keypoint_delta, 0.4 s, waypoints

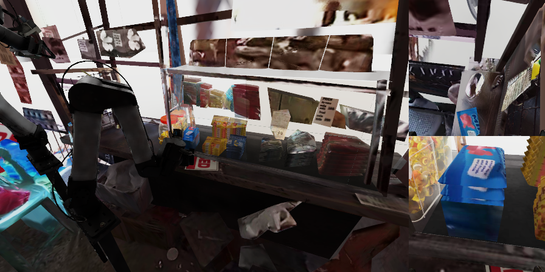R -98 415 595, 17 27 95, 98 -1 -18, 87. L -741 48 836, 19 59 78, 98 -2 -22, 92. Camera 469, 0 50 87, 100 1 0

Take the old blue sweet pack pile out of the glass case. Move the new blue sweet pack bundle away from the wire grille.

R505508519500497498492501502 L449515501501500501502493506
